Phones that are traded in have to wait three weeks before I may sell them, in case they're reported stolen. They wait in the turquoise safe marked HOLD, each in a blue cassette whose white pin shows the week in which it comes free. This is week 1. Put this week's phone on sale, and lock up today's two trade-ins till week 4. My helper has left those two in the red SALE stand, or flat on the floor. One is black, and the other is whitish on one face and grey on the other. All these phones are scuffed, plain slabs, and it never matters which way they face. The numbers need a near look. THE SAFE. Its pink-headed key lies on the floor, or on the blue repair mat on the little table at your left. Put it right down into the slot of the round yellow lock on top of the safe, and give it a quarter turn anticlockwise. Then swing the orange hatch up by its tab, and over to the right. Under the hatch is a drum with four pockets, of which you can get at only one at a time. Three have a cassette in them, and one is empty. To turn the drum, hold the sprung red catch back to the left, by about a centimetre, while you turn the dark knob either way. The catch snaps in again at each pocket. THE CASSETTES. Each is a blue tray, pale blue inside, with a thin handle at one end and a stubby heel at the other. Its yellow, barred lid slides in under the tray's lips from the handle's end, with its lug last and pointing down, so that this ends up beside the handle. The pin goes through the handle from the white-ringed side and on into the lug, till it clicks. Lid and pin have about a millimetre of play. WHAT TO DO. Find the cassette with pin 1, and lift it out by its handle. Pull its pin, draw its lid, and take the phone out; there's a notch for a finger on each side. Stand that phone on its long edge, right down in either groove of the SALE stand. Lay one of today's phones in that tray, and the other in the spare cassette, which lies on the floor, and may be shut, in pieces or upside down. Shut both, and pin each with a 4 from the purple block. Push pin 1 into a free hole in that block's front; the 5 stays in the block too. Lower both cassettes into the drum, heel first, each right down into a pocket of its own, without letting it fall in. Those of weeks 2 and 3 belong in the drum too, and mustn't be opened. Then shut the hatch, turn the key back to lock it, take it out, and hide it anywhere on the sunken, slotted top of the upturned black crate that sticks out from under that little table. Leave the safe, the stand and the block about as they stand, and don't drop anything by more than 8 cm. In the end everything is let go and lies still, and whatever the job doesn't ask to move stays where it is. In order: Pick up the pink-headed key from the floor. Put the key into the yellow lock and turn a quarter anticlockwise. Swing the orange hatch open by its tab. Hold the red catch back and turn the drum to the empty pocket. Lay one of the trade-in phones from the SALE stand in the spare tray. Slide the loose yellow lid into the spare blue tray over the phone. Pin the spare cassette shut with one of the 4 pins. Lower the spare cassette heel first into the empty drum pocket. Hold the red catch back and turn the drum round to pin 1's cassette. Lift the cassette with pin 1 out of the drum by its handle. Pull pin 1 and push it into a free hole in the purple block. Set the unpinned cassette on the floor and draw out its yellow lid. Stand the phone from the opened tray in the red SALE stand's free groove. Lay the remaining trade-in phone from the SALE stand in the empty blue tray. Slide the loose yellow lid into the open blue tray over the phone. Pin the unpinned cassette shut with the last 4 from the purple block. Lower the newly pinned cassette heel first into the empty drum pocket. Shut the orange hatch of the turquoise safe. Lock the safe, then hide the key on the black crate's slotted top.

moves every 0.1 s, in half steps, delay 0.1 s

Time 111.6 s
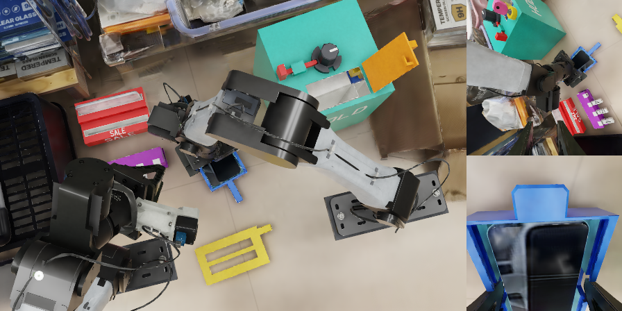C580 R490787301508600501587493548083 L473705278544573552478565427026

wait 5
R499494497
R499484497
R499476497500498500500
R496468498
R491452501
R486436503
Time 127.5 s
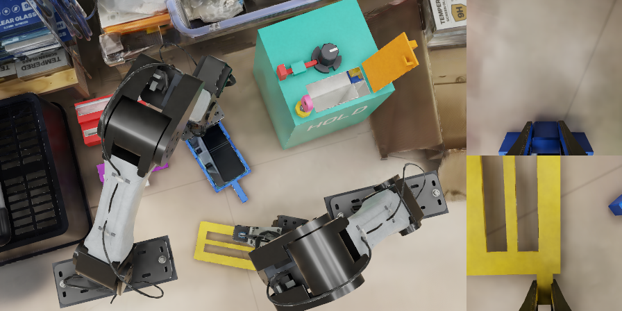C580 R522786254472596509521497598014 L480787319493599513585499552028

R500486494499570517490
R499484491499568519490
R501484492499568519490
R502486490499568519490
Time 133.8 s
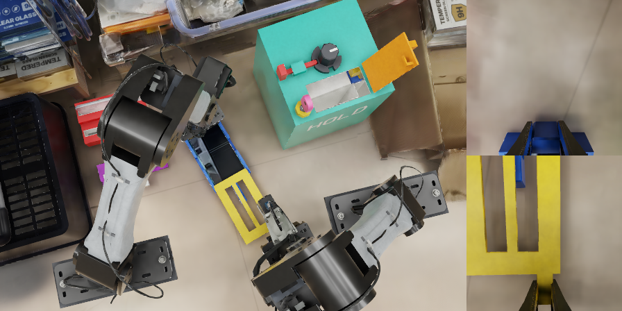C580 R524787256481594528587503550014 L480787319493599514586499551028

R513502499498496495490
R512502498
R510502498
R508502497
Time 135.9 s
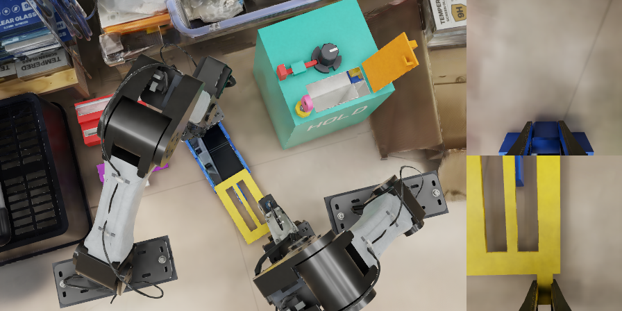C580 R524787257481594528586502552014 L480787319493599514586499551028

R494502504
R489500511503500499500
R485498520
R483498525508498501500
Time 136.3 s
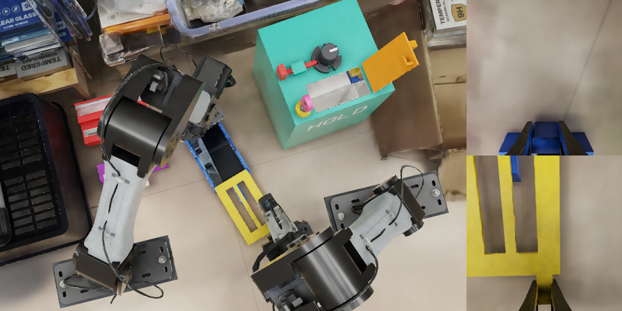C580 R525787256484595525587502550014 L480787319493599514586499551028

R481496529509498504500
R478496532511496505500
R479494535513496505500
R475492539515496506500
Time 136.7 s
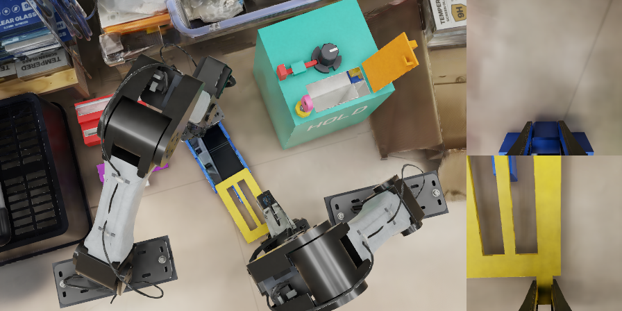C580 R525788257486597522587501549014 L480787319493599514586499551028

R473492543518496510500
R473492543520496510500
R473490543523498512500
R473490543526498511500
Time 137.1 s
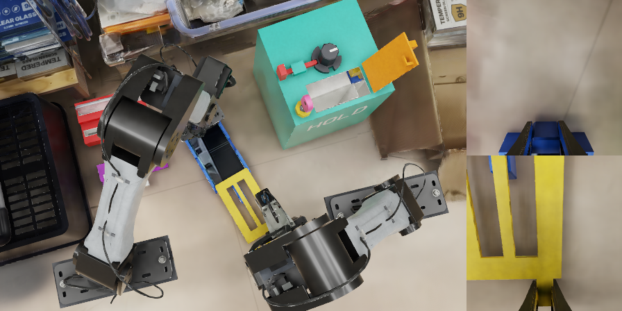C580 R525788257487597518587502550014 L480787319493599514586499551028

R473490543526498511500
R473490543525498513500
R473490543526498511500
R473490543526498511500
R473490543526498511500
R481488529526498511490
R490486513525496513490
R492486503521498511490
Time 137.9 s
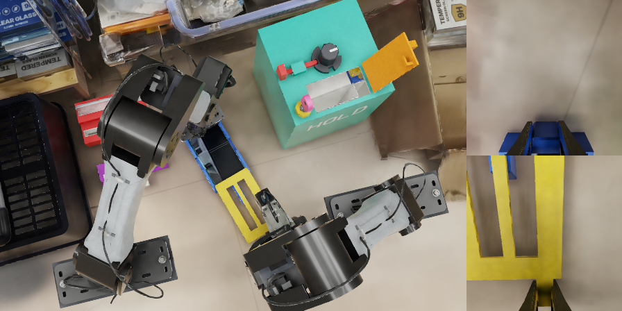C580 R525788257487597519587502550014 L480787319493599514586499551028

R494486498516500509490
R489488495511502509490
R489488491507502509490
R484488482502500510490
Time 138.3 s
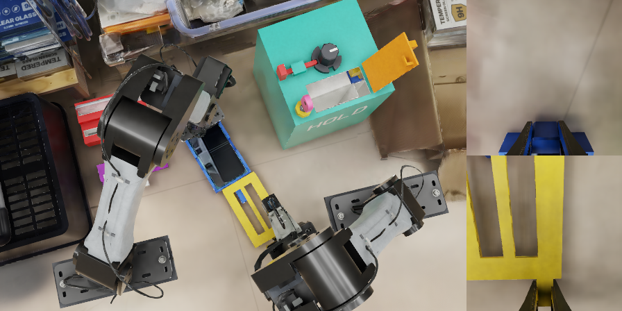C580 R529788254490597521587498549014 L480787319493599514586499551028

R485488479501496509490
R486488472497496507490
R485486468495494507490
R483488473495494507490
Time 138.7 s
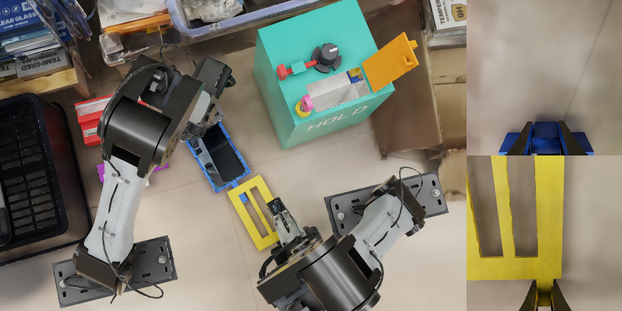C580 R531788252491598520588499547014 L480787319493599514586499551028

R476488484497494507490
R472490495497494507490
R468490500497494507490
R468490504499492508490
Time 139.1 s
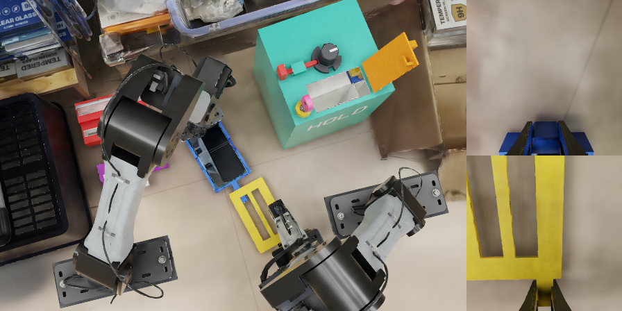C580 R531788251491598519589499547014 L480787319493599514586499551028

R472490506500492506490
R471490507501490507490
R470490509501490507490
R473490508501490507490
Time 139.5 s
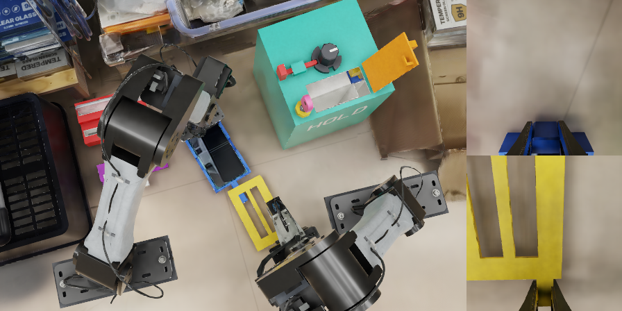C580 R530788252491598518589500546014 L480787319493599514586499551028

R474490504501490507490
R478490502501490507490
R476490501501490507490
R476490501501490507490
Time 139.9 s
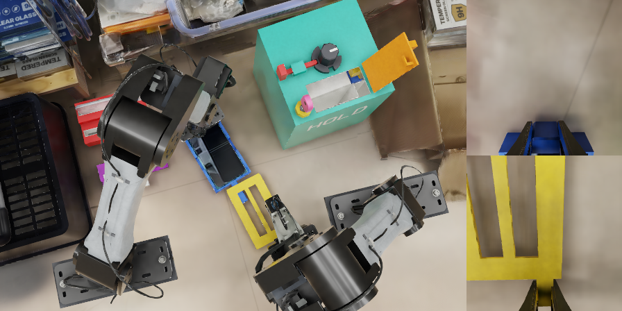C580 R529788253491598518589500546014 L480787319493599514586499551028

R476490501501490507490
R478490500501492507490
R481492499504492506490
R485494500504494506490
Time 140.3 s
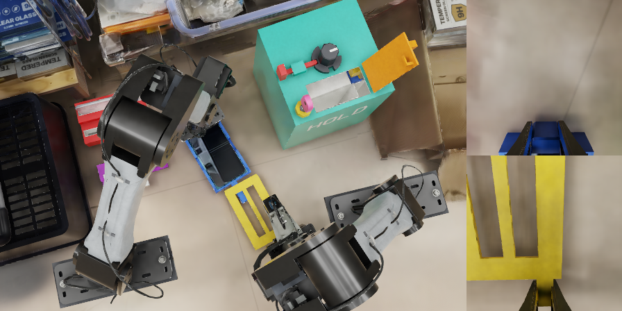C580 R528787253491598516588500548014 L480787319493599514586499551028

R488496504504498506490
R488496504504500506490
R490496504505502504490
R491498505505502504490
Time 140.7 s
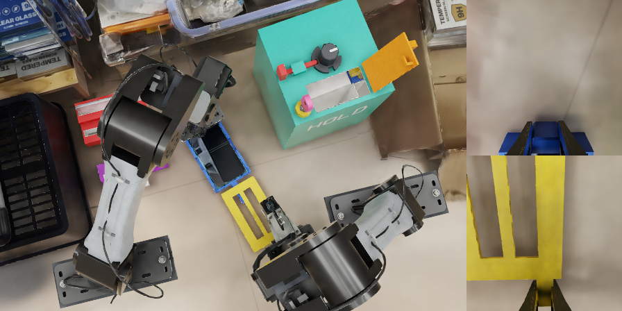C580 R528787252490598515587501550014 L480787319493599514586499551028

R492498503
R495500502
hold
hold
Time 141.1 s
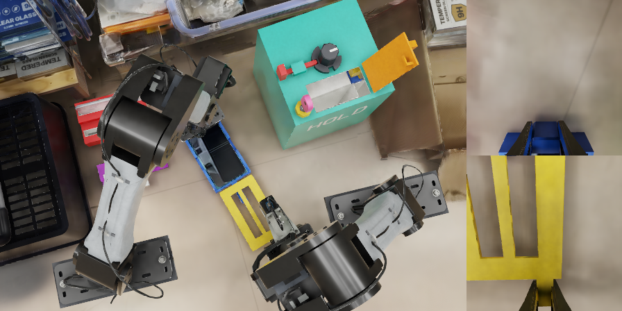C580 R527787253488598517587502550014 L480787319493599514586499551028

hold
hold
hold
hold
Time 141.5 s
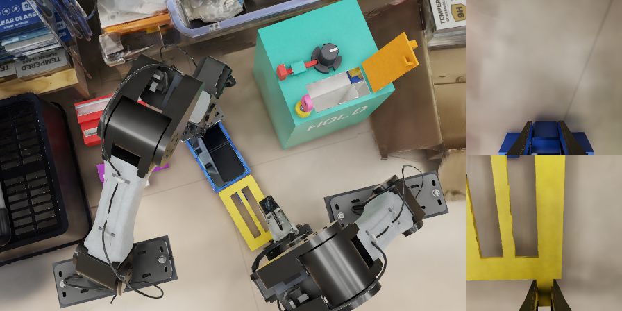C580 R526787253488598517587502549014 L480787319493599514586499551028

R498500504
R498500506499498497490 L501502498501498503490
R494500508
R494500510
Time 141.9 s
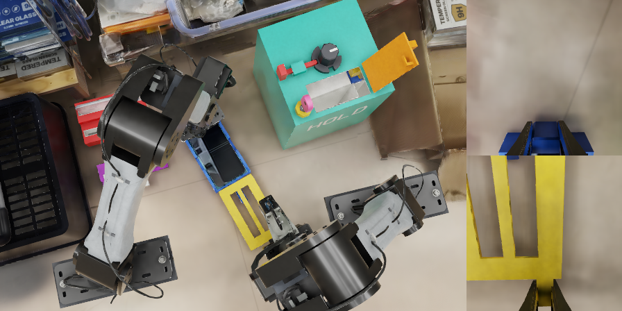C580 R526787253488598517587502549014 L480787319493599514586499551028

R494502508497496497490
R497502507495496496490
R498504506493494495490
R498504504492494494490
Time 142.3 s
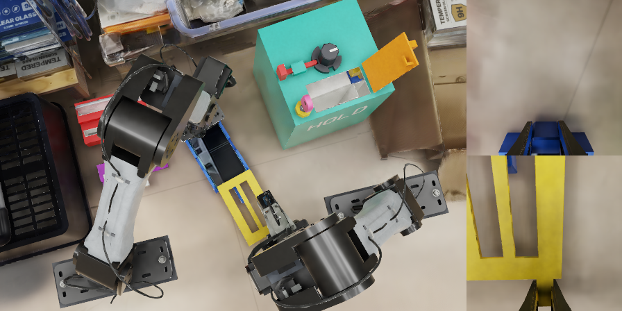C580 R525787256489598518588501548014 L480787319493599514586499551028

R501504498492494494490
R502504494491494496490
R504504491491494496490
R505504489491494496490
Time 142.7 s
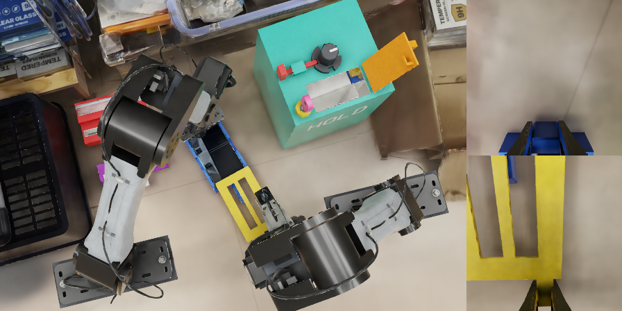C580 R524787257489598518588501548014 L480787319493599514586499551028

R507504488492494494490
R507504488492494494490
R506504490493496497490
R506504490493496497490
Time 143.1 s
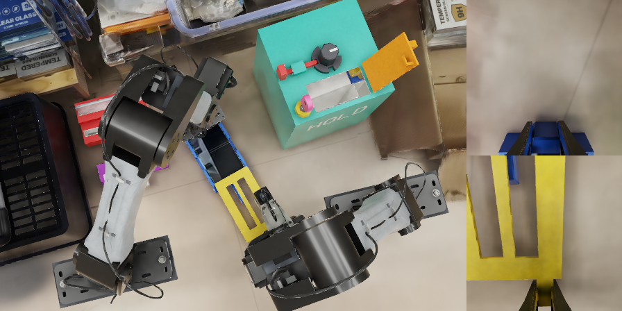C580 R524787257489598518587501549014 L480787319492599515586499551028

R508504490493498495490
R510504491493496495490
R510504491493498495490
R510504491493498495490
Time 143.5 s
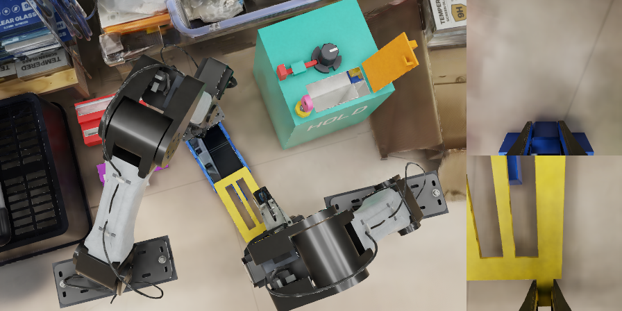C580 R524787257488598517587502549014 L480787319492599515586499551028

R508504492495500496490
R508504492495500496490
R508502497
R507502499
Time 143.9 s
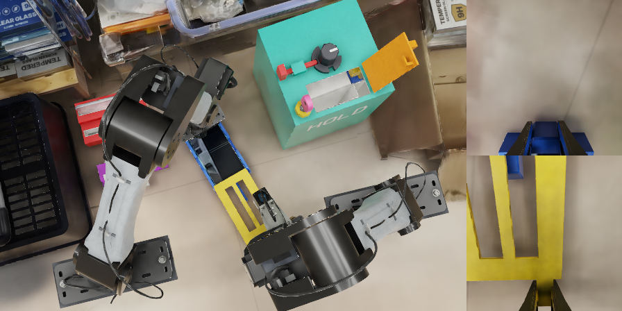C580 R524787256489598515587502550014 L480787319492599515586499551028

R506502500
R506502500
R504502500
hold
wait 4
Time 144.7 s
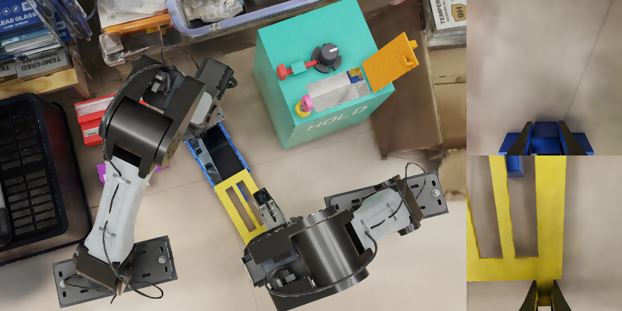C580 R524787256489598514587503549014 L480787319492599515586499551028

R504502502
R511500489
R518498477
R525498471501498498490
R514496478505500504490
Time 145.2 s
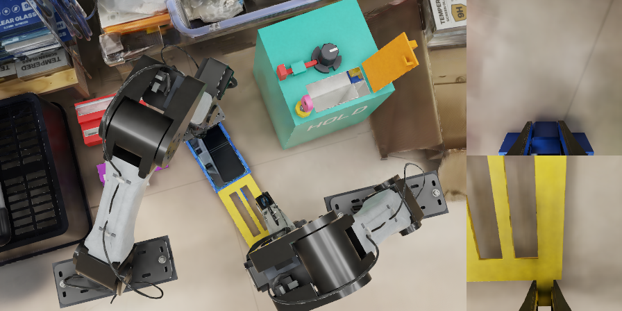C580 R527787253492599512586500551014 L480787319492599515586499551028

R511496483507502505490
R510496487508502506490
R502496494508504508490
R489496506508506508490
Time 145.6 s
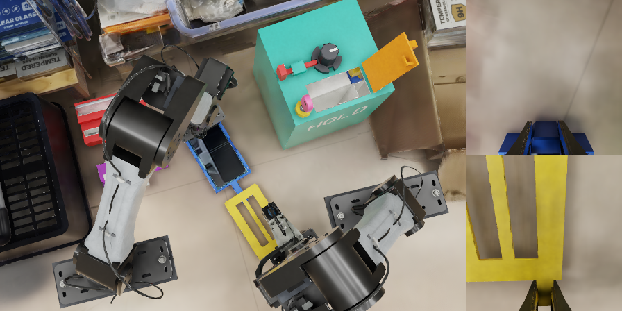C580 R531787248494599512585499553014 L480787319492599515586499551028

R482496518507506509490
R477496523507506509490
R476496527507504509490
R478496526508504508490
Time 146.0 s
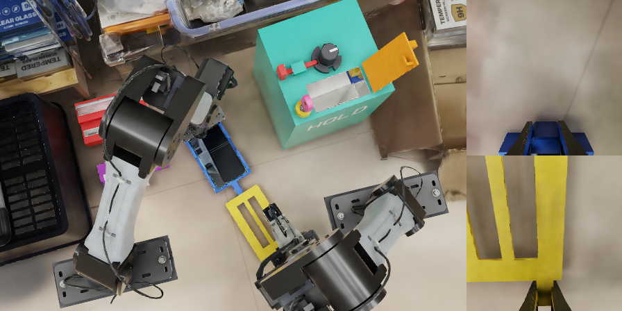C580 R531787248495599511585498553014 L480787319492599515586499551028

R478496528510504508490
R475496529509504510490
R476496527509504510490
R479494524509502510490
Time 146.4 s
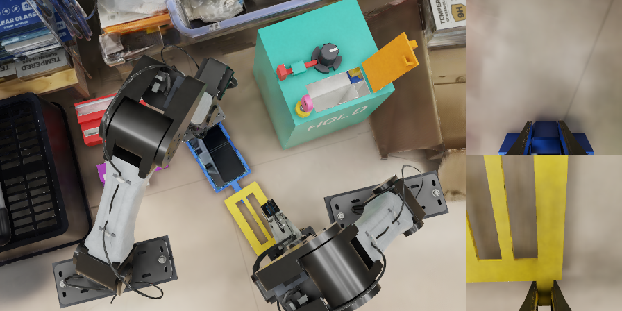C580 R530787250496599511585498552014 L480787319492599515586499551028

R483494521509502510490
R483494521509502510490
R483494519509502510490
R483494519509502510490
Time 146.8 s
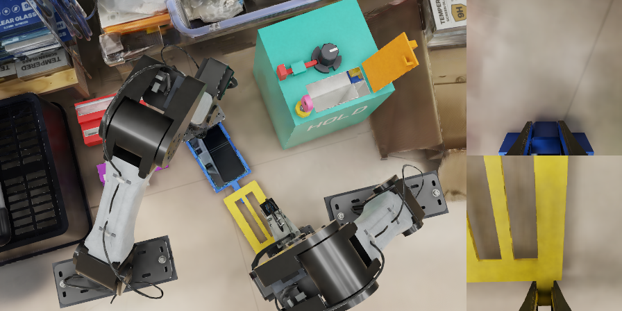C580 R530787250496599511585498552014 L480787319492599515586500551028

R483494519509502510490
R483494519509502510490
R486494518510502508490
R489496517510502508490
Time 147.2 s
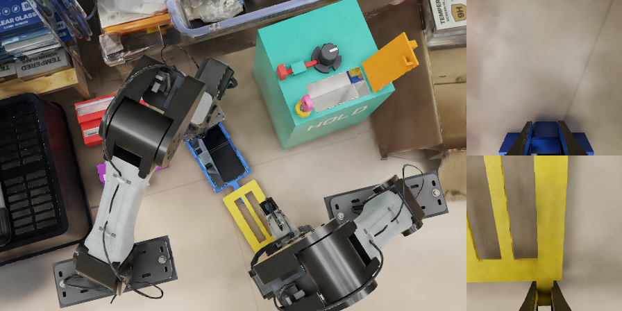C580 R529787251495599510586499551014 L480787319492599515586500551028

R489496515510502508490
R489496515510502506490
R488496512508500506490
R490496509507500505490
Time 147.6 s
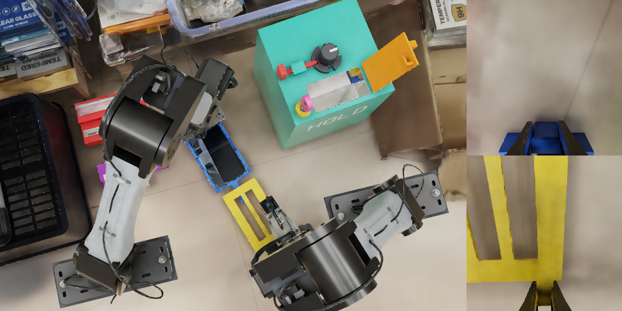C580 R529787252494599512586499551014 L480787319492599515586499552028

R491496505
R493498501
R494498498
R495498496
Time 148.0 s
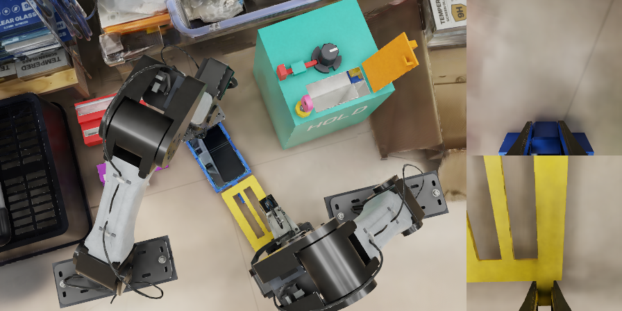C580 R528787253492599515586499551014 L480787319492599515586499552028

R495498496
R496498494
R496498494
R495498496
R497500497
R497500497
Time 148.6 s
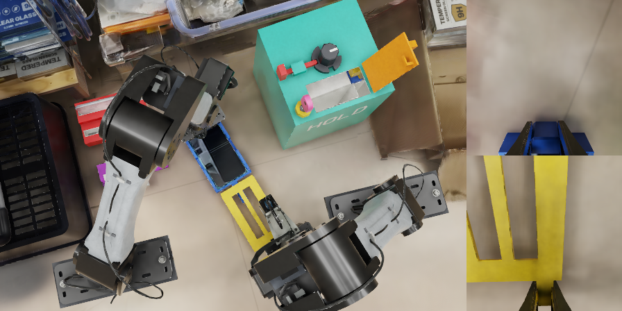C580 R528787253492599514586500551014 L480787319492599515586499552028

hold
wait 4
R499500502498500499490
R498498504496500500490
R497498507494500500490
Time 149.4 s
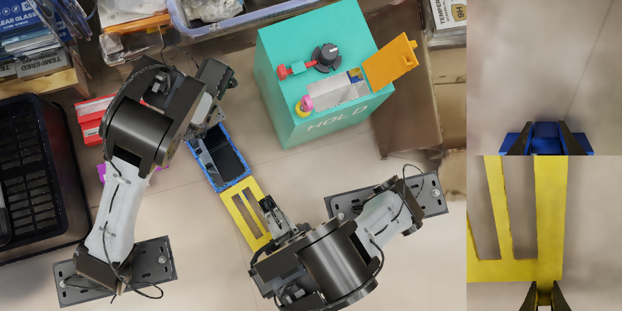C580 R527787253492599514586500551014 L480787319492599515586499552028

R500498511493500497490
R502500510493498497490
R503500508494496498490
R505500509495496496490
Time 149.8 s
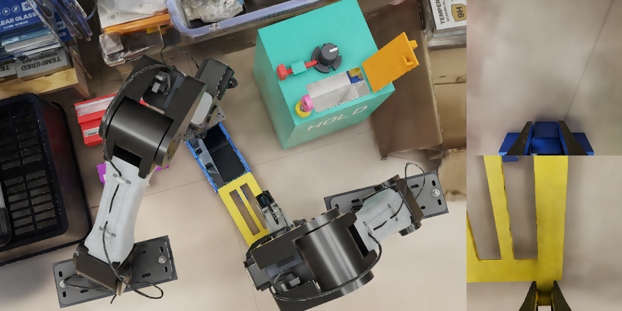C580 R526787254492599512587501549014 L480787319492599515586499552028

R507502509495496496490
R505502509493496495490
R505504509492496494490
R507504505493496495490
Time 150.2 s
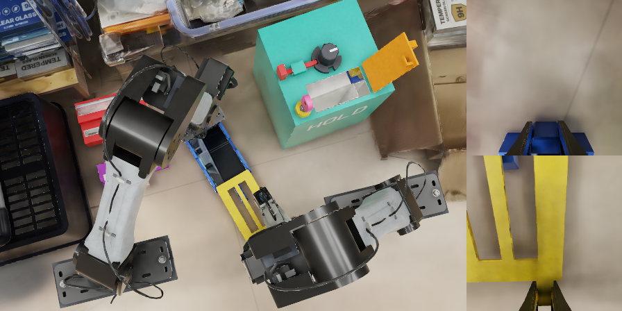C580 R525787256493599511587501549014 L480787319492599515586499552028

R506504500495496496490
R508502497496496498490
R507502499
R507502499
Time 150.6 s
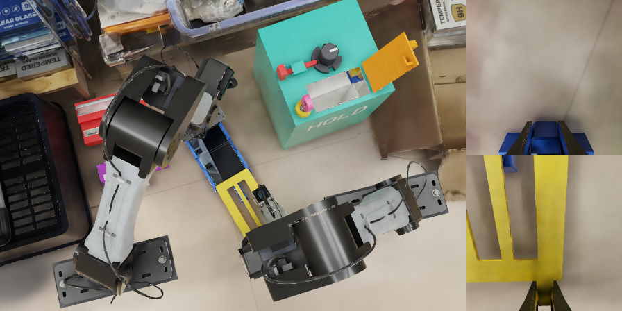C580 R525787256494599510587501550014 L480787319492599515586499552028

R509502499
R511502500
R509502499
R508502501
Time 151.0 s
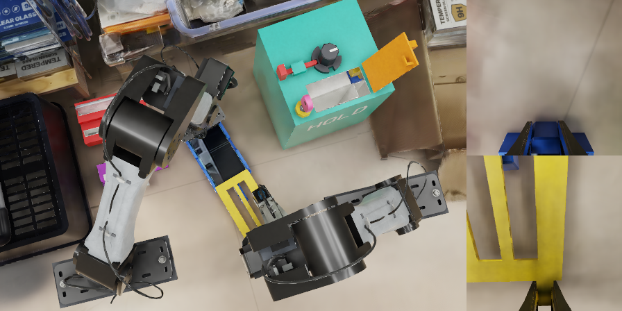C580 R525787256493599508586502551014 L480787319492599515586499552028

R506502502
R506502502
R503502503
R503502503
R503502503
hold
R504502502
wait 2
R501502503501500498508
R500502506
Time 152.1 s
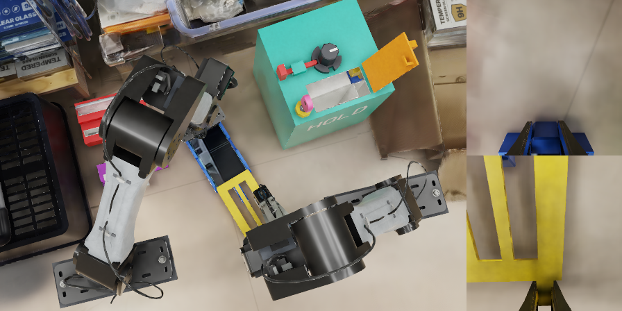C580 R526787256494600508586501551014 L480787319492599515586499552028

R496502509
R494502510
R493502512
R490502513
